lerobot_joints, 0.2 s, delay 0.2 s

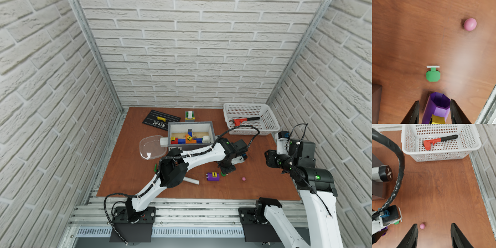R joints -5 39 59 -64 0 0, 198 -325 270, 71 -8 -70, -10 -99 1, 42. L joints -65 134 122 -65 2 8, 210 -156 87, 6 -20 -98, -95 -30 0, 39. Camera -140 71 865, 65 -1 -76, 0 -100 2
{"right_j1.pos": -5.5, "right_j2.pos": 39.2, "right_j3.pos": 59.5, "right_j4.pos": -64.4, "right_j5.pos": 0.4, "right_j6.pos": 0.0, "right_grip.pos": 44, "left_j1.pos": -65.2, "left_j2.pos": 134.2, "left_j3.pos": 121.6, "left_j4.pos": -65.1, "left_j5.pos": 1.6, "left_j6.pos": 7.5, "left_grip.pos": 41}

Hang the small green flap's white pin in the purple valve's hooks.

{"right_j1.pos": -5.5, "right_j2.pos": 39.2, "right_j3.pos": 59.3, "right_j4.pos": -64.4, "right_j5.pos": 0.4, "right_j6.pos": 0.0, "right_grip.pos": 45, "left_j1.pos": -64.7, "left_j2.pos": 135.0, "left_j3.pos": 113.6, "left_j4.pos": -56.1, "left_j5.pos": 1.4, "left_j6.pos": 6.5, "left_grip.pos": 40}
